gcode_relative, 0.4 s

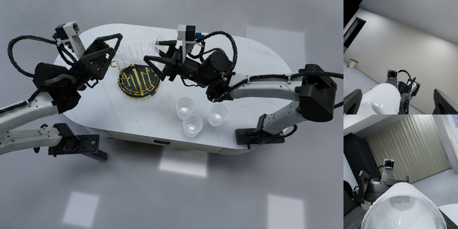R 171 23 383, 28 89 36, 91 -13 -38, 76. L 161 113 431, 25 -82 52, -88 3 48, 93. Camera -196 -29 854, 35 0 -94, -4 -100 -2

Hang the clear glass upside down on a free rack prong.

T1 G91 G1 X-2.7 Y-5.1 Z18.1 A3.5 B-0.5 C0.1 S69.4
T2 G91 G1 X-0.2 Y0.3 Z-0.1 A-0.1 B0.0 C0.0 S94.0
